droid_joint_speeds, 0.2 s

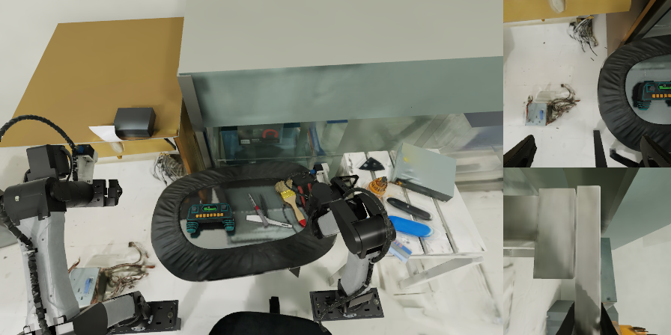R joints 14 109 29 77 73 -87, 361 -385 126, 52 -85 -2, 1 -1 100, 17. L joints 12 76 99 -84 5 12, 272 351 308, 48 1 -87, -2 -100 -2, 93. Camera -87 -35 978, 52 -1 -85, -6 -100 -2

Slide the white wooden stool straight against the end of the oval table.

[-0.02, 0.06, -0.01, 0.12, -0.03, -0.05, 1.00, 0.00, 0.00, 0.00, 0.00, 0.00, 0.00, 0.00]
